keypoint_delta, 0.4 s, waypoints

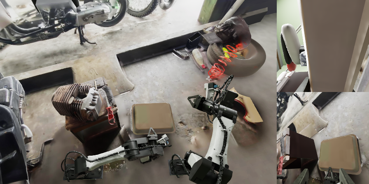R 292 720 442, -44 55 71, 81 58 6, 45. L 95 1096 413, -7 5 100, -1 100 -5, 41. Camera 865, 0 83 56, 100 0 0

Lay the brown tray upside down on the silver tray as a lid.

R500500500496497500504502500 L496520492495459501496541497
